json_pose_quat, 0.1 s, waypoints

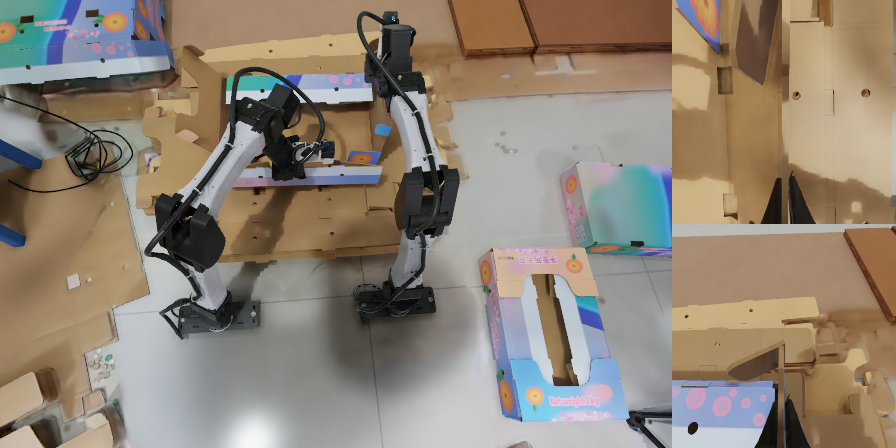R 558 -222 287, 84 -2 -55, -3 -100 -1, 3. L 298 -6 201, -4 -37 -93, -100 4 3, 3. Camera -151 -29 1017, 36 -6 -93, -8 -100 3
{"right": {"position": [0.558, -0.222, 0.287], "rotation": [0.004, 0.880, -0.015, 0.474], "gripper": 0.003}, "left": {"position": [0.298, -0.006, 0.201], "rotation": [0.144, 0.682, -0.707, 0.120], "gripper": 0.003}}

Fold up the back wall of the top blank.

{"right": {"position": [0.559, -0.222, 0.287], "gripper": 0.000}, "left": {"rotation": [0.141, 0.681, -0.709, 0.119], "gripper": 0.016}}
